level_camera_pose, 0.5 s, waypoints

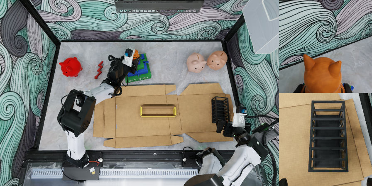R 438 785 137, 7 79 61, 99 0 -12, 95. L -27 747 492, 47 19 86, 88 -1 -47, 46. Camera 893, 0 94 35, 100 0 0
R609696284507579561599500488095 L493687373547519586588499453046

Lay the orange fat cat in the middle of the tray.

R609696284507579561599501488096 L494687371573521565566500425000
